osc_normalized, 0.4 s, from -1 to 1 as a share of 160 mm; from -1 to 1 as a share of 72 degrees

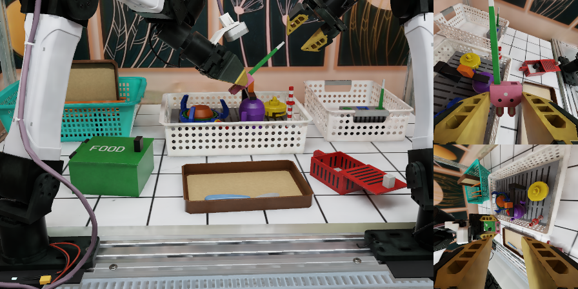R 417 -166 253, 17 68 -72, 3 -73 -68, 43. L 372 -35 174, 6 -80 -60, -96 -21 19, 42. Camera -572 51 403, 93 -4 -37, -4 -100 0

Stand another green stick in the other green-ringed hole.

[0.008, 0.007, -0.011, 0.001, 0.004, -0.001, 0.06, 0.000, 0.000, 0.000, 0.000, 0.000, 0.000, 0.34]
